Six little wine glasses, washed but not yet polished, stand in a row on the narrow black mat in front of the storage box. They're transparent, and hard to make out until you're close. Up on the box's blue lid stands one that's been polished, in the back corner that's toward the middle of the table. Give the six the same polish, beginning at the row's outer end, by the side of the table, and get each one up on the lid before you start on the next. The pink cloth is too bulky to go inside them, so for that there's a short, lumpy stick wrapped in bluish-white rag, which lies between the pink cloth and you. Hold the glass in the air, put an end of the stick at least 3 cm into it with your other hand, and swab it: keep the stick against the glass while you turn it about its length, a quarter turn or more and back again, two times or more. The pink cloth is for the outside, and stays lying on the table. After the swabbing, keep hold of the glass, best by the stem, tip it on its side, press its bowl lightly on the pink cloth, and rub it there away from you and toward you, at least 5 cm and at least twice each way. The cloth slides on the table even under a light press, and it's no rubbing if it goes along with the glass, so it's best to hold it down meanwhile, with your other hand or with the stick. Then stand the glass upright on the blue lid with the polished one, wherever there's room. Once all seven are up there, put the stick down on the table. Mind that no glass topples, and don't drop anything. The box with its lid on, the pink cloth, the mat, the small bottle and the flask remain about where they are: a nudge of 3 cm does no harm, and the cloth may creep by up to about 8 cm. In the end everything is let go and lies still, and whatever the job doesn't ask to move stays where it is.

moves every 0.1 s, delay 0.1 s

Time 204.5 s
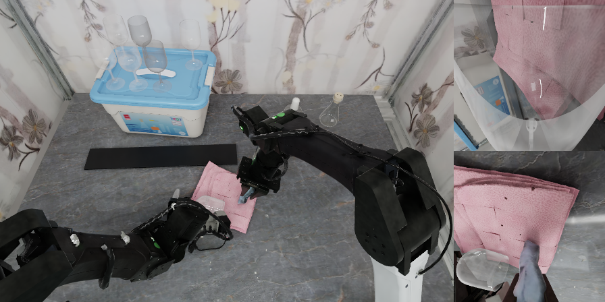C554 R511663338471595486594525476021 L472667336504556583484582445006

R505513493497500495490 L501476498505502494495
R505513493497500495490 L502487499503501497495
R505513493497500495490
R505513493497500495490 L501503500
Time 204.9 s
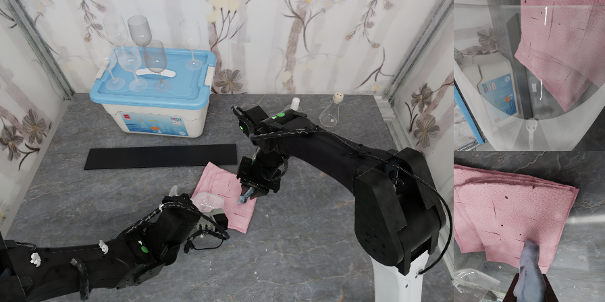C554 R511663338471595486594525476021 L472660335508551585489586450006

R505513493496500495490 L501503500
R505513493497500495490 L501503500
R505513493497500495490 L501503500
R505513493497500495490 L501503500
R505513493497500495490 L501502500
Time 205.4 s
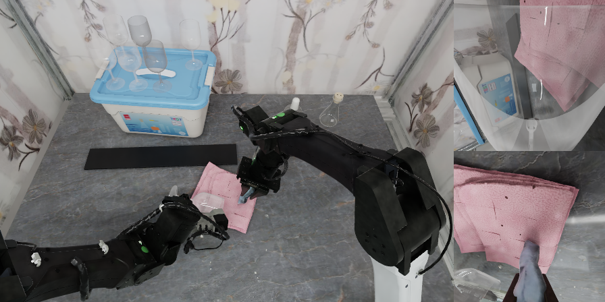C554 R511663338471595486594525476021 L472661335508552585488585449006

R505513493496500495490
R505513493496500495490
R505513493497500495490
R509510489497500495490 L499494502500499497495
R512507485497501495490 L498488503500499495495
R517496479498501496490 L494473507501496487495
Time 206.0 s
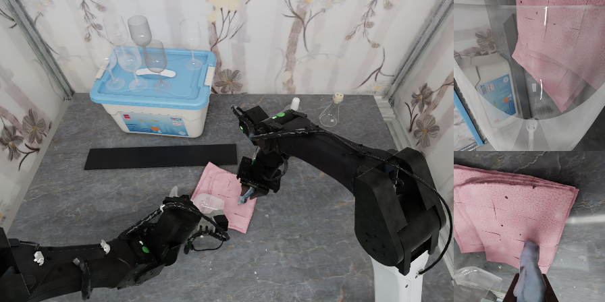C554 R511663338471595487594526477021 L472661335508552585487585449006

R522485473500501497490 L490459510501494480495
R522467474504501500490 L486441518502489466495
R517450481510501504490 L487432522502486457495
R508437488519501511490 L491426527501484446495
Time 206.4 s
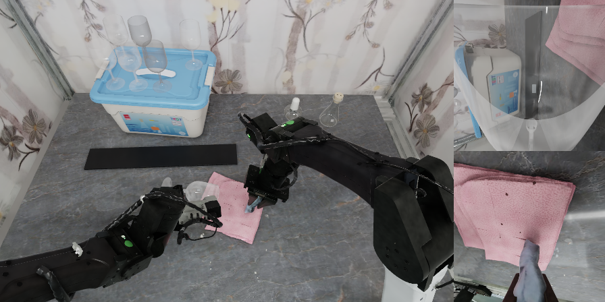C554 R517659329473595486594523476021 L468647340513547588514586452006

R502431490526501517490 L494424528501483438495
R498438485531502521490 L495426534500483434495
R493445483534502525490 L496427540501483432495
R489449483537502528490 L500436557501484436495
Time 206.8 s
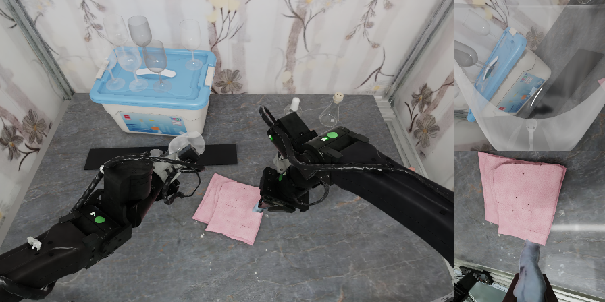C554 R520644320459591507590541484021 L465624352518534592569562463006

R487447487540502530490 L504446572501486440495
R485443492541503531490 L509465586502489451495
R484440495540503532490 L511474592503492460495
R485444502533504528490 L513480591505494469495
